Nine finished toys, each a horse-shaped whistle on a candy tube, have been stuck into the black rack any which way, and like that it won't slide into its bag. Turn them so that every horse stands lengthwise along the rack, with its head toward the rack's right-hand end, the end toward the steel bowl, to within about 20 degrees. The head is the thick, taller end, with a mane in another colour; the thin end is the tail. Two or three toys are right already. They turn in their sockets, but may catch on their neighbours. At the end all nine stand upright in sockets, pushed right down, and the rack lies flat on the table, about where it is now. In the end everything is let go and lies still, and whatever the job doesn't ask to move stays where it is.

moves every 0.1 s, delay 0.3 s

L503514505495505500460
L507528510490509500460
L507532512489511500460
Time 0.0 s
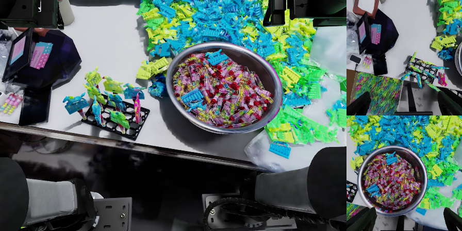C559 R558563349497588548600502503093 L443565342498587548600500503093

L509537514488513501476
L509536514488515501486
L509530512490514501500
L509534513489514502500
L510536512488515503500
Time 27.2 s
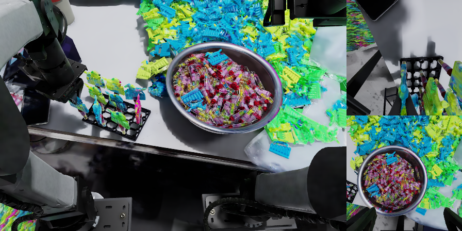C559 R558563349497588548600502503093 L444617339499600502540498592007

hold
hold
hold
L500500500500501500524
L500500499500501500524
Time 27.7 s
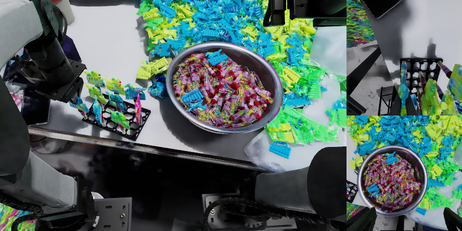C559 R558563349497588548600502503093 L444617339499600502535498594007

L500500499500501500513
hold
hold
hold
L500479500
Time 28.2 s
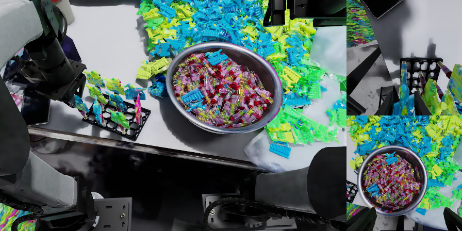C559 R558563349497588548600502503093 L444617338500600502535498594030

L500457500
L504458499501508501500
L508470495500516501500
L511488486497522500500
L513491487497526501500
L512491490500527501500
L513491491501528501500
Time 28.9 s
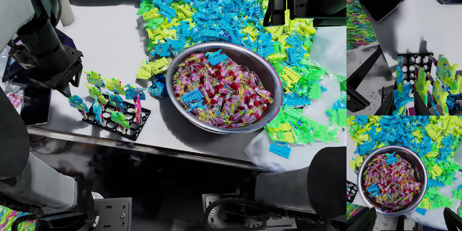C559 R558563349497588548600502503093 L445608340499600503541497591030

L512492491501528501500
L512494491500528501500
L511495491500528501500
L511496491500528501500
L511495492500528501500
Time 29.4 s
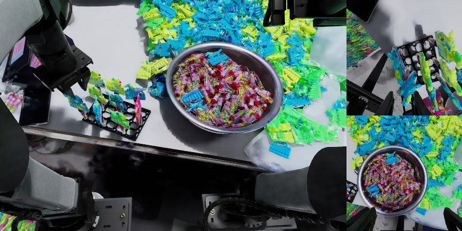C559 R558563349497588548600502503093 L450607337500600503568498573030

L511496492500528501500
L511496493500527501500
L510496492501525501500
L508496494501521501500
L507496494501520501500
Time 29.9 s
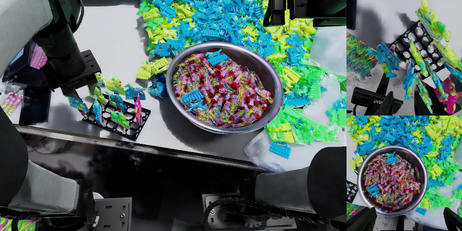C559 R558563349497588548600502503093 L455607335501600502588499548030

L507497495501520501500
L507497494501519501500
L504496496502513501500
L502495497502508501500
L500495498502504501500
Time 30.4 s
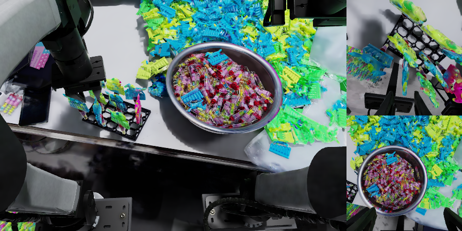C559 R558563349497588548600502503093 L459608332501600501598499522030

L500496499502503501500
L500496499
L500495499
L500496499
L499497499
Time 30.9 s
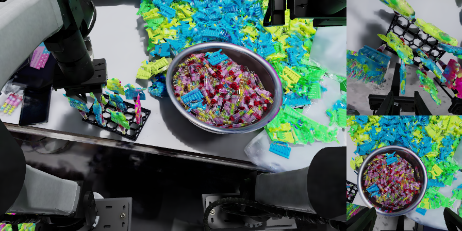C559 R558563349497588548600502503093 L460608332501600501599499516030

hold
hold
hold
hold
L500509500
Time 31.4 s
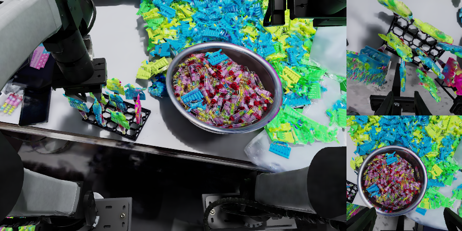C559 R558563349497588548600502503093 L460606332500600503599499515030

L500516500
L500520501500499500500
L500518505
L500514508503499499500
L500512509503498499500
L500511508503498499500
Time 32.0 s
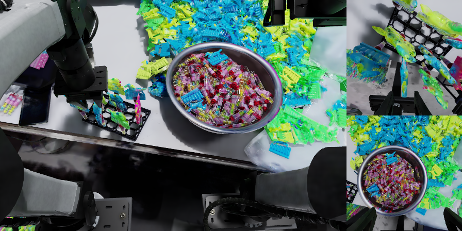C559 R558563349497588548600502503093 L460611329500600500599500515030

L500511507
L500512506
L500511506
L501508507
L501505506
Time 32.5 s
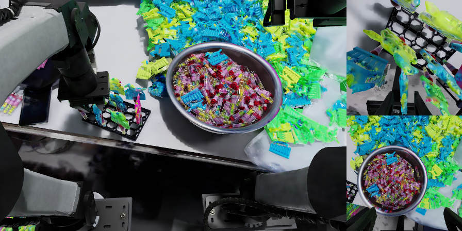C559 R558563349497588548600502503093 L460615330500600501599500515030

L500503506
L500503505
L500503504
L501503504
L501503503
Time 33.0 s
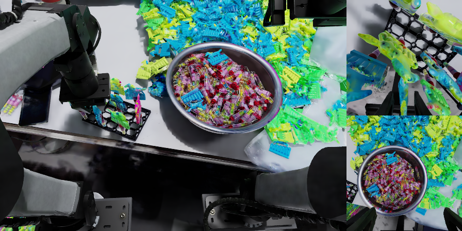C559 R558563349497588548600502503093 L460617330500600502599500515030

L501503502
L500502501
hold
hold
hold
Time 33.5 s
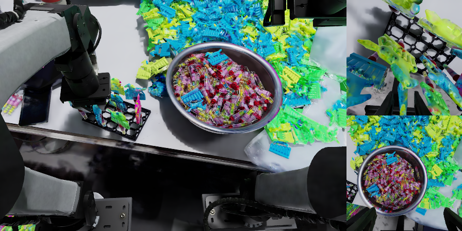C559 R558563349497588548600502503093 L460617331500600503599500515030

L500500500499499500478
L500500500499500500478
L500500500499500500489
hold
hold
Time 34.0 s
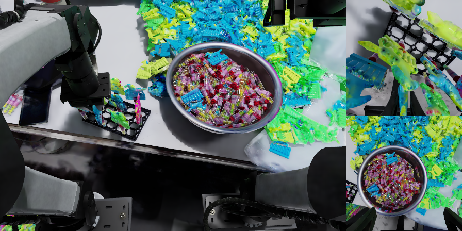C559 R558563349497588548600502503093 L460618331500600502599500516007

hold
L500499500500480500500
L500499500500460500500
L500499500500444499500
L500499500500436499500
L500499500500432499500
L500499500500430499500
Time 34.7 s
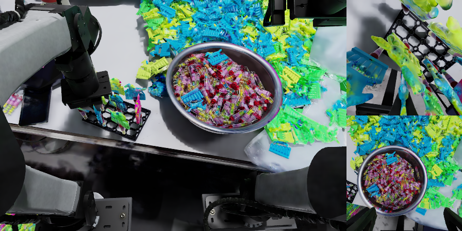C559 R558563349497588548600502503093 L459618332500600502594499535007

L500499500500448500500
L500499500500467500500
L500499500500483500500
L500499500500492500500
L500499500500496500500
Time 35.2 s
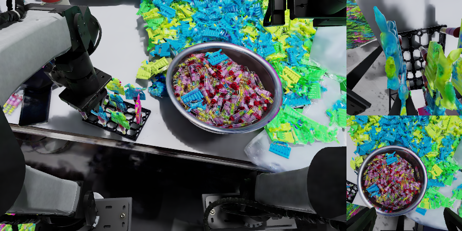C559 R558563349497588548600502503093 L458618333499600502547499588007

hold
hold
hold
hold
L500499500500501500524
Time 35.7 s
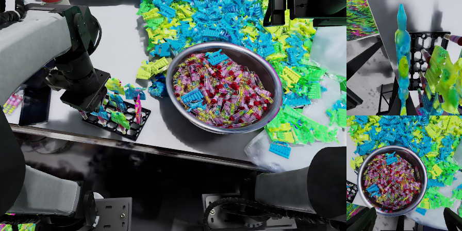C559 R558563349497588548600502503093 L458618333499600502536498593007

L500499500500501500524
L500499500500501500513
hold
hold
hold
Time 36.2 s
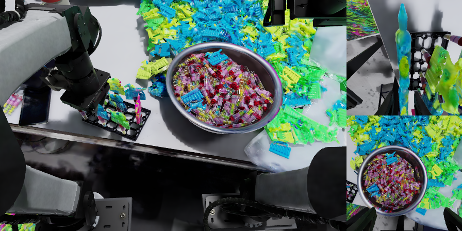C559 R558563349497588548600502503093 L458618333499600502536499593030

L500479499
L500458499
L506461499500508500500
L511477495499516501500
L516495488496523501500
L518499490497526501500
L518498496499527501500
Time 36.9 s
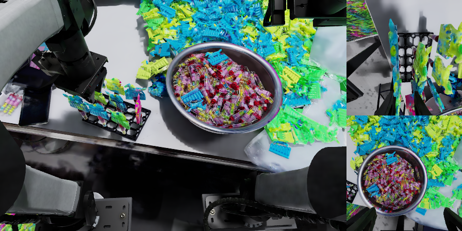C559 R558563349497588548600502503093 L459607336500600505540496592030

L518497499500528501500
L518497501500528501500
L518498501500528501500
L518500501500528501500
L518500501500528501500
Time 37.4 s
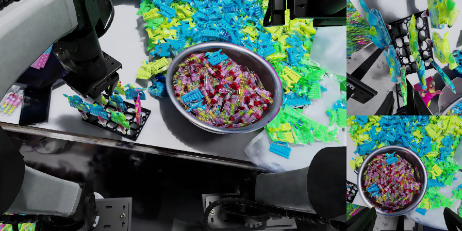C559 R558563349497588548600502503093 L466606333500600502564498576030

L518500501500528501500
L518500502500528501500
L518501501501529501500
L517501501501529501500
L517501502501527500500
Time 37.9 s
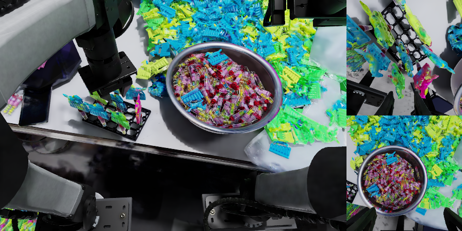C559 R558563349497588548600502503093 L474606333500600501586499551030

L515501504501524500500
L513501504501521500500
L510501503502515500500
L510500503502514500500
L510500503502514500500
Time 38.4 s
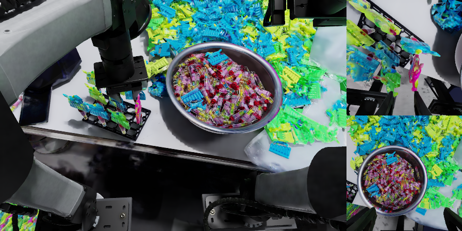C559 R558563349497588548600502503093 L480606332500600500597500522030

L512501504502515500500
L511501504502515500500
L509501504502511500500
L506500504502507500500
L504500504502504500500
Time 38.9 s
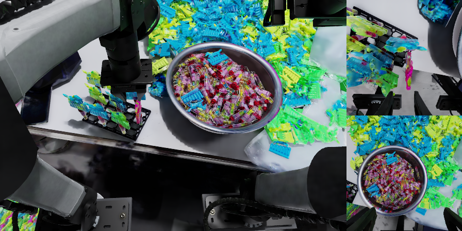C559 R558563349497588548600502503093 L484607332500600500600500504030

L504500504502503500500
L504500503502503500500
L503500503502502500500
L503500503
L501500504
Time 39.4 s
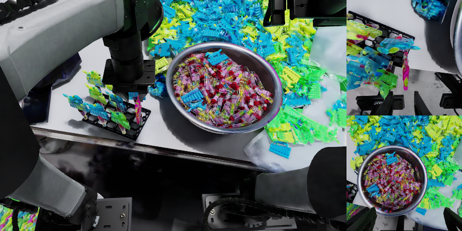C559 R558563349497588548600502503093 L484607332500600500600500500030

L501500503
L500500502
hold
hold
hold
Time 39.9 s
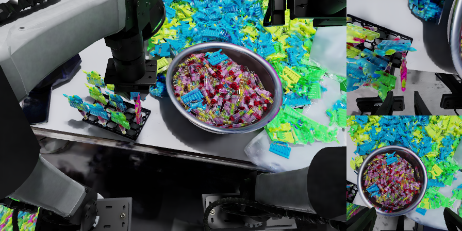C559 R558563349497588548600502503093 L485607332501600501600500499030

hold
L500509500
L500516500500501500500
L500522499
L499523498
L499519499
L500516500
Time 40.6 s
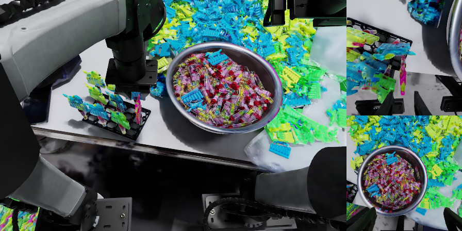C559 R558563349497588548600502503093 L485608333501600503600499498030

L499515499
L499515498
L498515497
L498514496
L498511496
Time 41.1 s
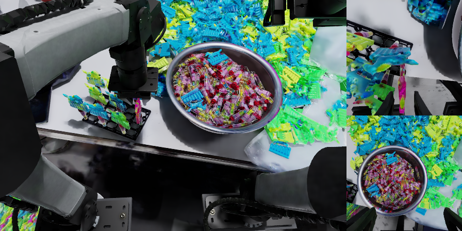C559 R558563349497588548600502503093 L486614334501600503600499498030

L498508496
L498506496
L497506495
L497506495
L497506495
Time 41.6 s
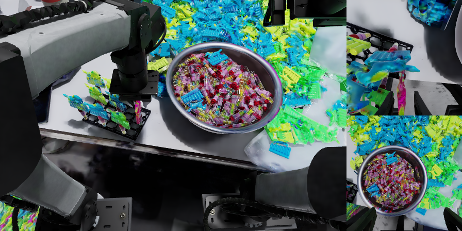C559 R558563349497588548600502503093 L486616334501600504600499498030

L498505496
L498503497
L499501498
hold
hold
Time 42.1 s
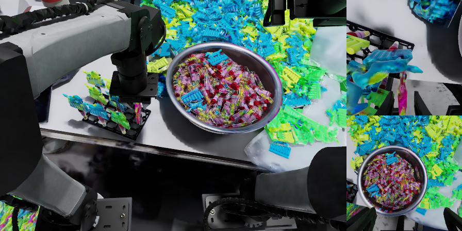C559 R558563349497588548600502503093 L485617333500600502600500497030

hold
L500500500500501500478
L500500500500501500478
L500500500500501500489
hold
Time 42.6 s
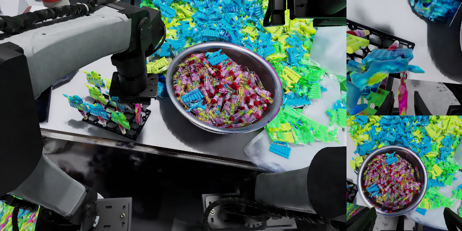C559 R558563349497588548600502503093 L485618333500600502600500497024

hold
hold
L500500500500482499500
L500500500500464499500
L500500500500449499500
L501500500501441499500
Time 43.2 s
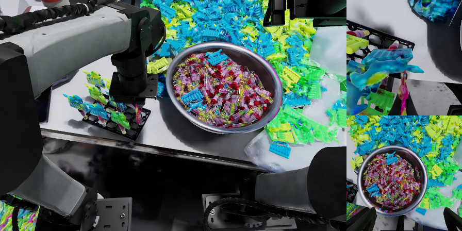C559 R558563349497588548600502503093 L485618333500600502600500497006

L501500500501437499500
L500500500501435499500
L500500500500433499500
L500500500500433499500
L500500500500450499500
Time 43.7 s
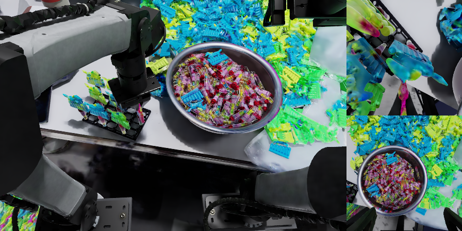C559 R558563349497588548600502503093 L485618334500600502586499551006

L500500499500468499500
L501500499500482499500
L501500499500490499500
L501500499500494500500
L501500499500496500500
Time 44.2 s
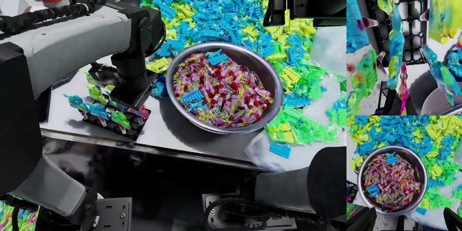C559 R558563349497588548600502503093 L484618335499600502543499590006

hold
hold
hold
hold
L500500500500501500524
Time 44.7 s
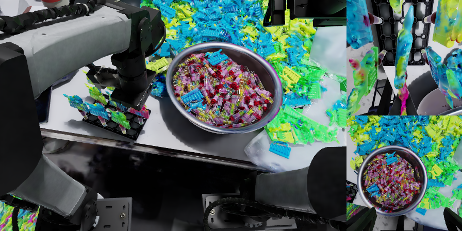C559 R558563349497588548600502503093 L484618335499600502536499593006

L500500500500501500524
L500499500500501500514
hold
hold
hold
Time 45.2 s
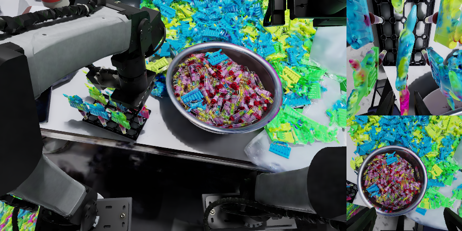C559 R558563349497588548600502503093 L484618335499600502536499593030

L500477500
L500456500
L498456509501493499500
L494469513500486500500
L492489504496487501500
L490498507495484501500
L492501510496483501500
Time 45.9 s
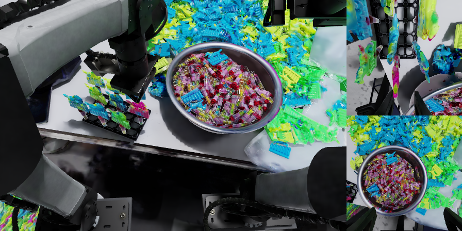C559 R558563349497588548600502503093 L485607338500600506534495594030

L493499514498483500500
L495498511499487500500
L496499509498489500500
L496500508498489500500
L496501510498489500500
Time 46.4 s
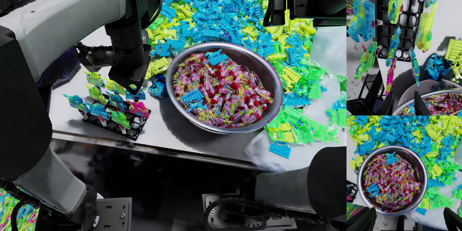C559 R558563349497588548600502503093 L482606342499600503518497598030

L495501510498489500500
L496501510499489500500
L496501509499489500500
L496501506499492500500
L497500505499494500500
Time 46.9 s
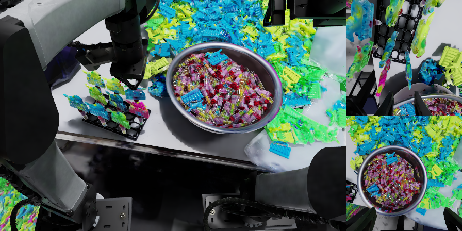C559 R558563349497588548600502503093 L481606346499600503508497600030

L497499504499496500500
L498499503499497500500
L498500503499497500500
L498500502499497500500
L498500501
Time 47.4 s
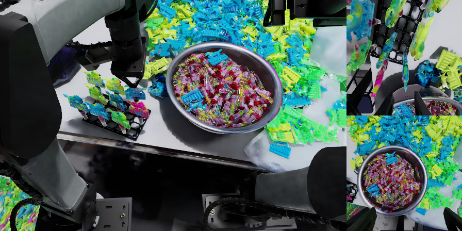C559 R558563349497588548600502503093 L481606347499600503502497600030

hold
hold
hold
hold
hold
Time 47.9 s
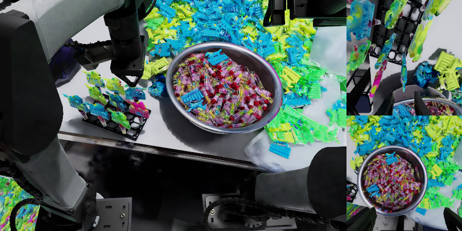C559 R558563349497588548600502503093 L480606348499600502500498600030

L500509500
L500516501
L500522501
L501523501
L502519503500501499500
L502516503
L501514503
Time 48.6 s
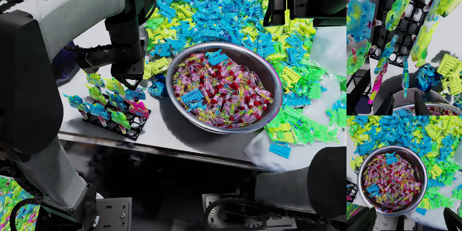C559 R558563349497588548600502503093 L480610347498600501499499600030

L501515501
L501515501
L501514501
L501511501
L501508500
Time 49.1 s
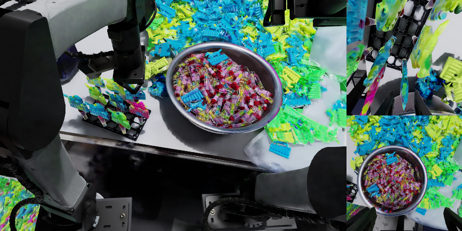C559 R558563349497588548600502503093 L480614348499600501499499600030

L501506500
L500506499
L500505499
L500506499
L500504499
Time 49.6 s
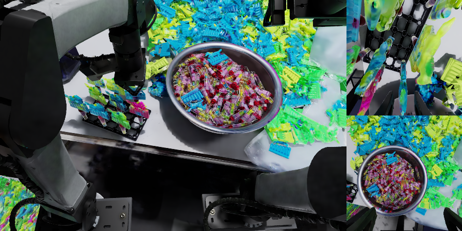C559 R558563349497588548600502503093 L480616348499600501499499600030

L500503500
L500501500
hold
hold
hold
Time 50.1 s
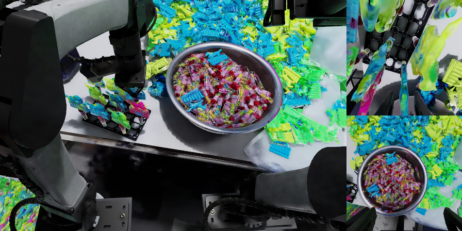C559 R558563349497588548600502503093 L480617348499600501499499600030

hold
L500499499500501500478
L500499500500501500478
L500499500500500500489
hold
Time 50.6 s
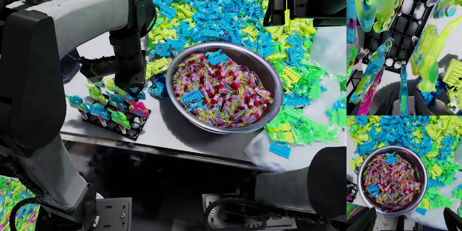C559 R558563349497588548600502503093 L480618348499600501500499600025

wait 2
L500499500500522501500
L500499500500545501500
L500499500500563501500
L500499500501573501500
L500499500501578501500
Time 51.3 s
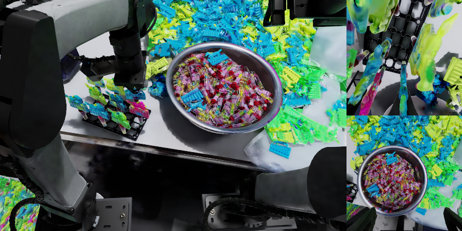C559 R558563349497588548600502503093 L480618348499600501509499600007

L500499500501580501500
L500499500501581501500
L500499500501582501500
L500499500501582501500
L500499500501582501500
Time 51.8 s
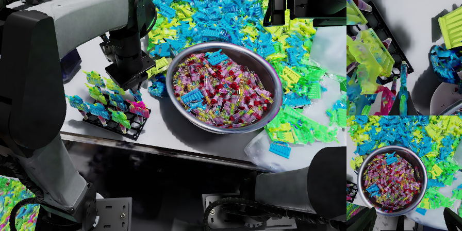C559 R558563349497588548600502503093 L482618347500600502581499558007

L500499500501582501500
L500499500501583501500
L500499500501583501500
L500499500501583501500
L500499500501583501500
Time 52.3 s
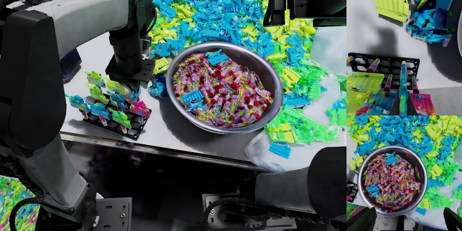C559 R558563349497588548600502503093 L482618345501600501594499466007

L500499500501582501500
L500499501501582501500
L500499501501582501500
L500499501501560501500
L500499501501538501500
